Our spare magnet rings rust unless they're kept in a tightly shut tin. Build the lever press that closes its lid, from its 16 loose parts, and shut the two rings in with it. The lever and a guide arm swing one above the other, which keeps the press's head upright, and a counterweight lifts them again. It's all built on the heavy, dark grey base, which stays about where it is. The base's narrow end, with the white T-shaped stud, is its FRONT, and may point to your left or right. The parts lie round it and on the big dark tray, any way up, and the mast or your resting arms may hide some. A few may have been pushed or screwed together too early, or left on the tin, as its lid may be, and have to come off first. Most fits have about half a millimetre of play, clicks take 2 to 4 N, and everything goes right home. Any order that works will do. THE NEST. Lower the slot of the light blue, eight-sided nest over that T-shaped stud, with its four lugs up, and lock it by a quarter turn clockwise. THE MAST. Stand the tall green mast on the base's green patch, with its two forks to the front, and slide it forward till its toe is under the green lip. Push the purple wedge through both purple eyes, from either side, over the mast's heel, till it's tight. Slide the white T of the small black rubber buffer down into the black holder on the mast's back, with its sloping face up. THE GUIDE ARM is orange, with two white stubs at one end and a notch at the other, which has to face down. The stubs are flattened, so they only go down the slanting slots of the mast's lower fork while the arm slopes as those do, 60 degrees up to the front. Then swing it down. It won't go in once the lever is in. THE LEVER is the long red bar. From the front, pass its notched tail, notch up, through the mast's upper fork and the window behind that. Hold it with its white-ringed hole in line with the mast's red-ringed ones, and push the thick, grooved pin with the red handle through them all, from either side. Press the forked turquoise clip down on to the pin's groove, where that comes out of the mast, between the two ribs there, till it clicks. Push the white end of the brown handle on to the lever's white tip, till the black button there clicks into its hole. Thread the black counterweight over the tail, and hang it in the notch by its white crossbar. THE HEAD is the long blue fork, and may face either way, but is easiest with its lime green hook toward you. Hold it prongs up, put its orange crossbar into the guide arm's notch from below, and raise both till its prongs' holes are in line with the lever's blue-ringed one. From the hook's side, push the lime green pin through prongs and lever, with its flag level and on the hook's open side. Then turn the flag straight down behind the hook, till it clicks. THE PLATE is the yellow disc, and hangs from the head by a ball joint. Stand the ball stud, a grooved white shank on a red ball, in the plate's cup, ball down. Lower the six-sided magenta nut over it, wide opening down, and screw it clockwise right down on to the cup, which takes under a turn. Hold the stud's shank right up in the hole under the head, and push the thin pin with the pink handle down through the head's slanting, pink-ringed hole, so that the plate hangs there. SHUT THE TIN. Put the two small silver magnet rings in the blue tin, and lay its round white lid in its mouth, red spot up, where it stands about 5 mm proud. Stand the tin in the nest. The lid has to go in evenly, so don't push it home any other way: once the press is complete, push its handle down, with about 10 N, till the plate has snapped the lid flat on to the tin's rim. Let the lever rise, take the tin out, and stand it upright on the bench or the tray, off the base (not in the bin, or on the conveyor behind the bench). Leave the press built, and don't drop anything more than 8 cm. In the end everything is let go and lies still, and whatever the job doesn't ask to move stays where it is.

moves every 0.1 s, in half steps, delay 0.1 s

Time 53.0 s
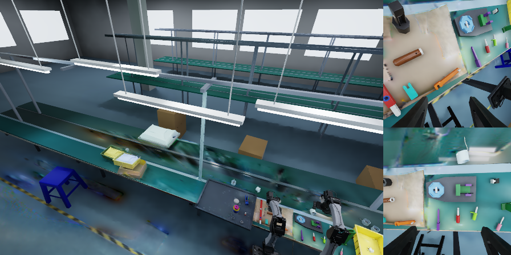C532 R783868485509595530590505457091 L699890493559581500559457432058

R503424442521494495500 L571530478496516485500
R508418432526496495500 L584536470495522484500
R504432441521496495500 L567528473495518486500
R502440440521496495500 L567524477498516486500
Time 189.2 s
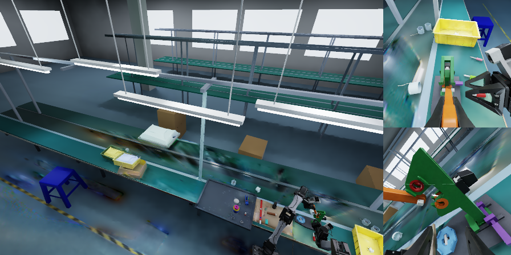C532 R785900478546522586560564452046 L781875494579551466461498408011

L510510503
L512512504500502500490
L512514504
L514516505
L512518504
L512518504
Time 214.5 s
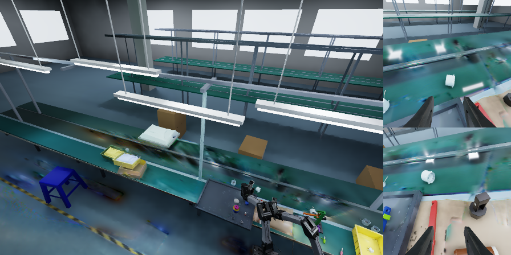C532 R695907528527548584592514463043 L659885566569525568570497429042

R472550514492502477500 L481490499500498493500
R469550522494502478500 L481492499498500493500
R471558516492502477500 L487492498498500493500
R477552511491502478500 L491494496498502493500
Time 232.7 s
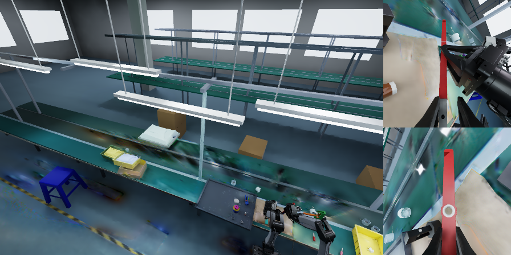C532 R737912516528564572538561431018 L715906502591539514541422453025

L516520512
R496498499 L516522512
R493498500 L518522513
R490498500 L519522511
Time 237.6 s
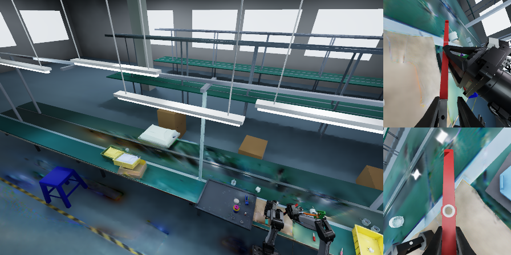C532 R743914515536564569538557427018 L720909503592537511538419455018

R461490506504488511490 L527508507503504502490
R461490506506488509490 L527510507503504502491
R461490506506488509490 L526510509502504504491
R461490506506488509490 L526510509
R461490506506488509490 L527510507
R461490506506488509490 L527510507
R461490506506488509490 L526510509
R461490506506488509490 L526510509
R461490506506488509490 L526510509
R461490506506488509490 L526510509
R461490506506488509490 L527510507
R461490506506488509490 L527510507
R461490506506488509490 L526510509
R461490506506488509490 L526510509
R461490506506488509490 L526510509
R461490506506488509490 L526510509
R469492505504490508490 L526510509
R476494505504492505490 L526510509
R482494504504494505490 L526510509
R486496502502496504490 L526510509
R493498502502498501490 L526510509
R499498502 L527510507
R500500500500500500490 L526510509
L526510509
L526510509
R499500502500500500533 L526510509
R500500500500500500533 L526510509
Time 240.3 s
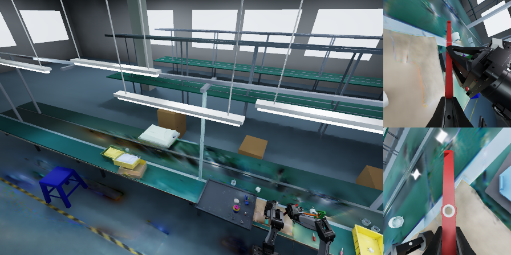C532 R743914515535564569538558427021 L720909503592538511538419455009

R504498501501500498524 L526510509
R536494502502510494500 L505506514
R542494501503512492500 L496508509
R537494500503512492500 L495506506
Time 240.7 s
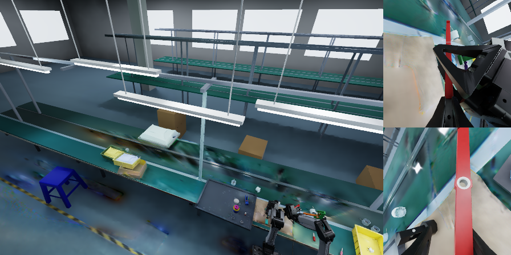C532 R737915515528566570540558429049 L724910503592538509538420453009

R534494501503512492500 L494506505
R528496499500510493500 L495504504
R520498497500508493500 L495502504
R511500496499504494500 L496500502
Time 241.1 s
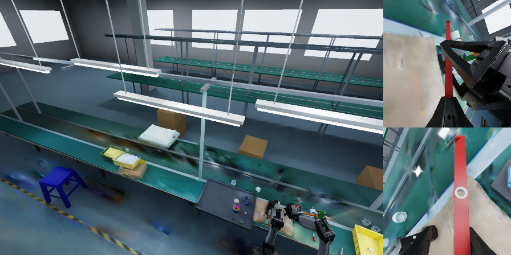C532 R740914515532564570538559429049 L724911504592539509539420454009

R506502495 L496500502
R504504495
R501504496
R501504496
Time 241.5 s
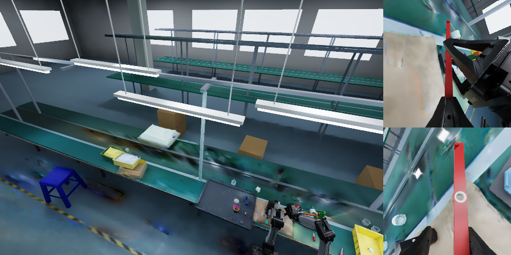C532 R742913515534563570538559429049 L724911504592539509539420454009

R501504496
R501504496
R501504496
R501504496
R500504497
R501504496
R501504496497500500460
R500504497497500500460
R495496504502498501470 L501502496
R492492507503498502482 L499504494
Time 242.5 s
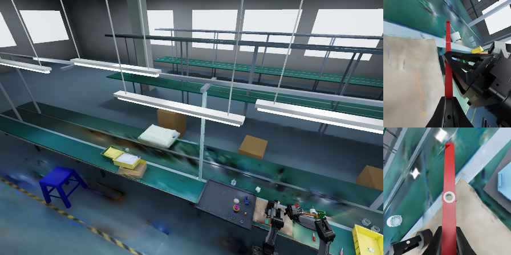C532 R743915514535565568538557427018 L723910505592539510539421453009

R494492508503498502482 L499504494
R494492508503498502482 L499504494
R494492508 L499504494
R494492508 L499504494
R495492506 L499504494
R495492506 L499504494
R495492506 L499504494
R495492506 L499504494
R495494506 L499504494
R495494506 L499504494
R495492506 L499504494
R495494506 L499504494
R495494506 L499504494
R498494506 L499504494
R498494506 L499504494
R498494506 L500504500
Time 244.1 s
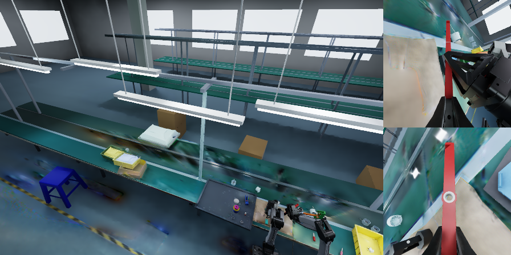C532 R743915514534565568538557427018 L723910505592539510539421453009

R496494505 L502504504500500500491
R498492506 L502504504500500500533
R498492506 L502504504500500500533
R500496503 L504502505502500501524
R509516484494504495490 L506494512
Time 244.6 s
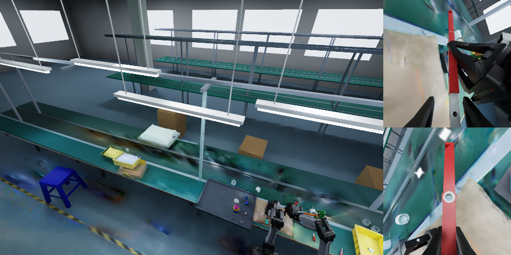C532 R741911517532562572538561430018 L723912503591540510540420455041

R511526476489504494490 L508492513506500499500
R511526476489504494490 L507490515506500499500
R511526476489504494490 L505488514507500498500
R509524477489504494490 L504486515507500498500
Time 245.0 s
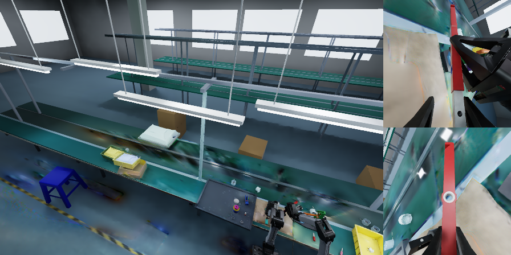C532 R741911518532562572538562431018 L723913503591540509540420456041

R510520480491504496490 L503488512507500498500
R508514486492504497490 L503490510506500499500
R506510489 L501494506
R502506494 L501496506
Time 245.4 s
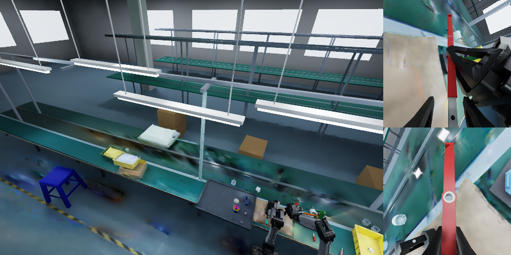C532 R742913516533564570538558428018 L723911504591539510539420454041

R500504497
hold
hold
hold
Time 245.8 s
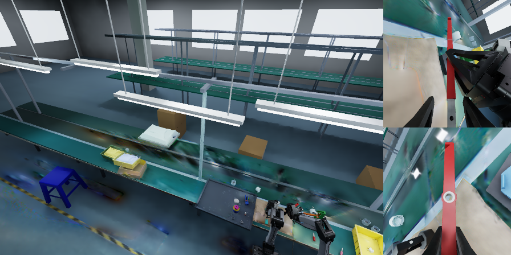C532 R742914515534564569538557427018 L724911505591539510539421453041

hold
hold
hold
L504502501500500500493
L509502502500502500493
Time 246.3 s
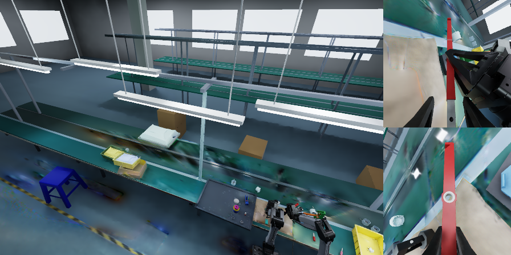C532 R742914515534564569537558427018 L724911505592539510539421453040

L510502503500502500495
L513502502
L512502501
L512504501
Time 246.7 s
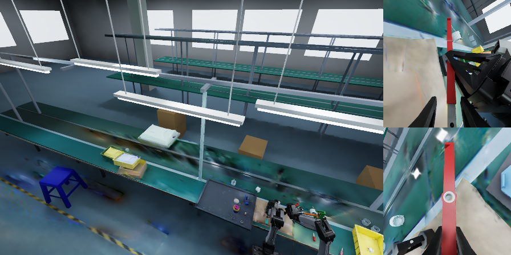C532 R742914515534564569537558427018 L725911505592539509538421453034

L512502504
L512500507
L512500507
L512500507497498500500
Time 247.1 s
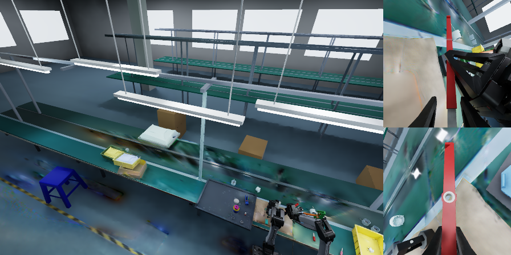C532 R742914515534564569537558427018 L726912505592539508538421452034

L512500507497498500494
L512500507497498500494
L512502504
L512504501494496501500
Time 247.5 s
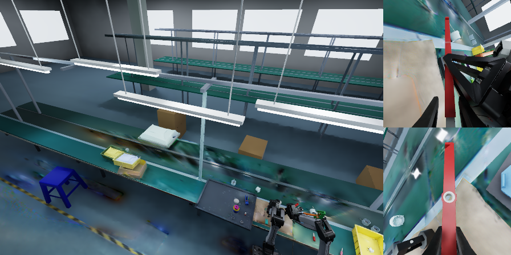C532 R742914515534564569537558427018 L728912506592539508538422451029

L509502502494496501500
L506500502
L505498504
L505496504
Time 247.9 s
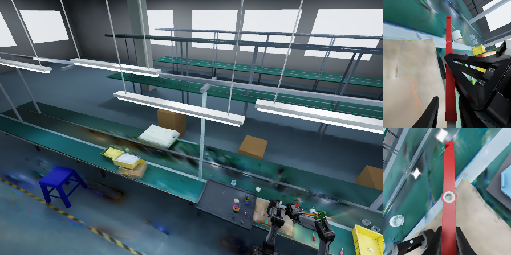C532 R742914515534564569537558427018 L729913506591540508539421452029

L505498504
L503498502
L503496502
L503496502
L502496501
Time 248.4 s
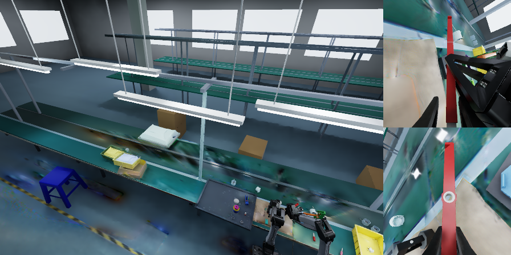C532 R742914515534564569537558427018 L729913506591540508539421454029

L502496501
L503496500
L503496500
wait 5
L501498498501502498471
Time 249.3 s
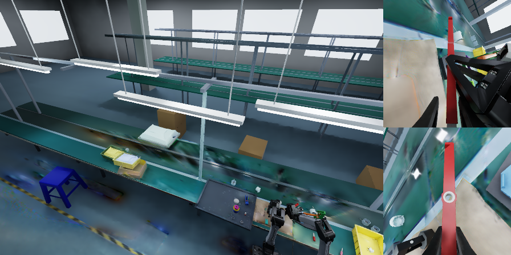C532 R742914515534564569537558427018 L729913506591541508540420454029

L501498498501502498471
L498500499498500499489
L497502500498500499489
L497502500498500499489
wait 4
R499500502502498501519
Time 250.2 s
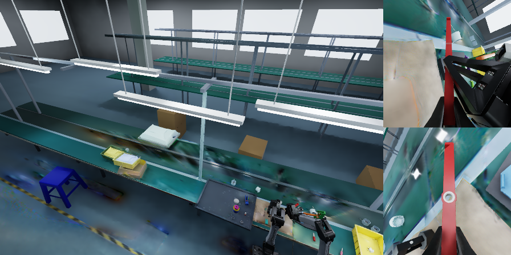C532 R742914515535564568537558427018 L730912506591540508539421453012

R499498502502498501519
R499498502502498501516
L498502496
L499502494
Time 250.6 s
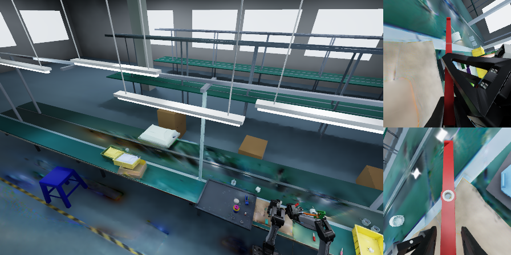C532 R742914515534564569537558427035 L730912507592539508538421453012

L499502494
L498502496
L498502496
R502502497 L498502496
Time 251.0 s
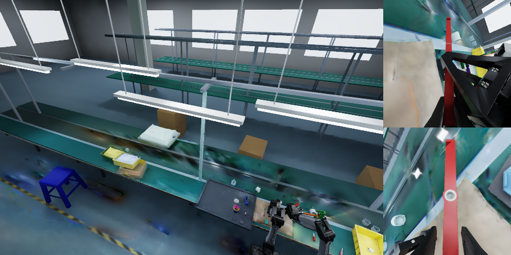C532 R742914515534564569537559428035 L730912506592539508538420453012

R502502497 L500502497
R502502497 L500502497
R502500497 L498502496
hold
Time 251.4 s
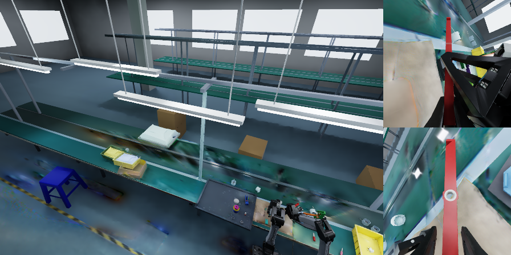C532 R742914515534564569538558428035 L730912506592539508538420453012

L497502498
L500502497
L500502497
L500502497
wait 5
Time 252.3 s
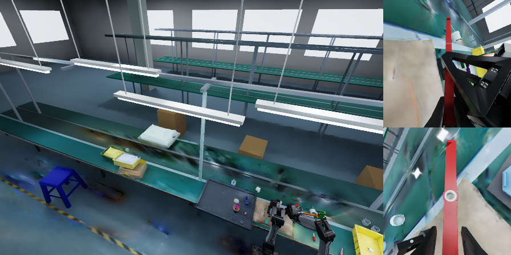C532 R742914515534564569538558428035 L730912506592539508538420454012

R500498497
R496496495
R496494492
R496490489
R492484484500502500500
R490478480
